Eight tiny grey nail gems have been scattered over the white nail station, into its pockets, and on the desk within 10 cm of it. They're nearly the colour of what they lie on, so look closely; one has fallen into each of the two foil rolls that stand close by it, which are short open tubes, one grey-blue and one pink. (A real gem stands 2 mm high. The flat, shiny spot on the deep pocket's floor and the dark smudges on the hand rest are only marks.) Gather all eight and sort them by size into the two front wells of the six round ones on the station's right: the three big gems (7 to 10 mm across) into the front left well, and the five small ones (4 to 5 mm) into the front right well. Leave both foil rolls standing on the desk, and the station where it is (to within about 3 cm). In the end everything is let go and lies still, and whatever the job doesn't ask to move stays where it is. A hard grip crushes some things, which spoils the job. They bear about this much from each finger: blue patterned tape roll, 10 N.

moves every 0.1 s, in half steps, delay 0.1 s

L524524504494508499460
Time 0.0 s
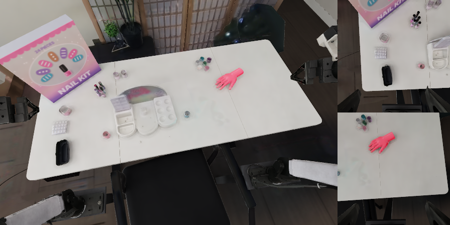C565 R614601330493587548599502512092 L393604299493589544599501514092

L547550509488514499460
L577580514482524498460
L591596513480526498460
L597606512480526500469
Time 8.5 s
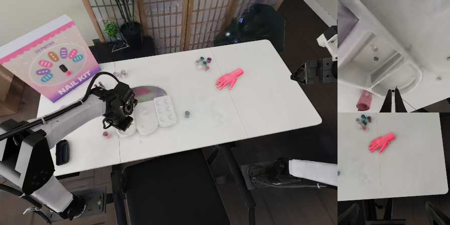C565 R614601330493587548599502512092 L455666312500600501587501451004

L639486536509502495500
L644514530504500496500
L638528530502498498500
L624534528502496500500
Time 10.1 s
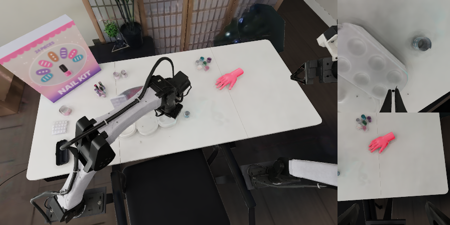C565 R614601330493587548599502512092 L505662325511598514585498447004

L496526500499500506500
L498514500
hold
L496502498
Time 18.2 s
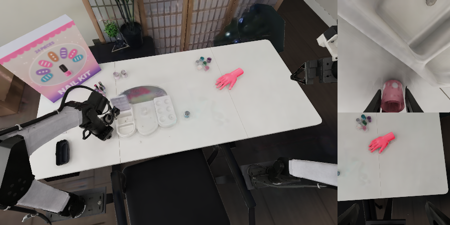C565 R614601330493587548599502512092 L430677304500600499585499448030

L500498502500500500495
L502498502500500500495
L502498504502500500495
L502492504502500500509
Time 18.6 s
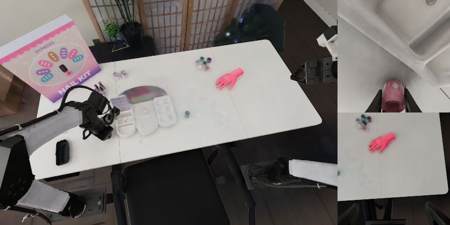C565 R614601330493587548599502512092 L430677304500600498585499448029

L502484502
L502474504
L501468506
L503472508
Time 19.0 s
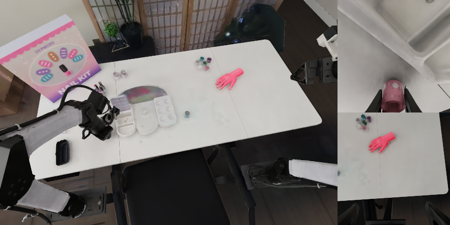C565 R614601330493587548599502512092 L430676303499600496586499448029

L503478508506502499500
L503480506506502499500
L503482506506502499500
L503482508506500499500
L503482508506502499500
L503482506506502499500
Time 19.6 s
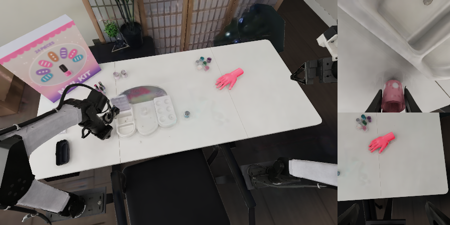C565 R614601330493587548599502512092 L430675304499600497585499448029

L502486504
L502490504
L500496502
hold
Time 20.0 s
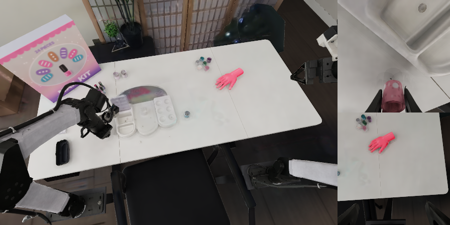C565 R614601330493587548599502512092 L430673304500600499585500448029

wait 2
L481492488
L462482478
L439488466
L420504454
